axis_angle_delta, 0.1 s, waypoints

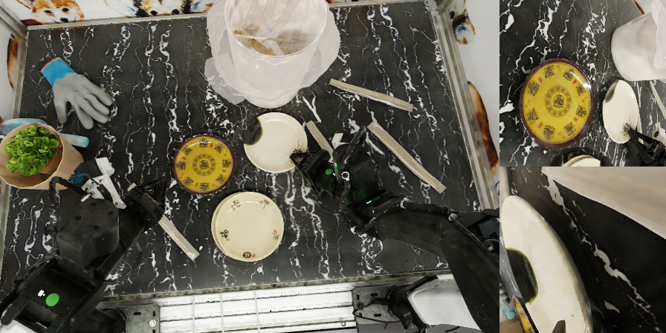R 324 -122 20, 58 52 -63, -47 -43 -77, 23. L 257 168 162, 71 -35 -61, 24 -70 68, 25. Camera 136 0 746, 24 -1 -97, -7 -100 -1

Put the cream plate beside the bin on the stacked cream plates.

right position: -0.2 0.0 -1.3; rotation: -0.32 0.79 -0.52 2.5; gripper: 1.2
left position: -0.6 -0.6 -3.1; rotation: -0.74 0.55 0.39 15.3; gripper: 2.4
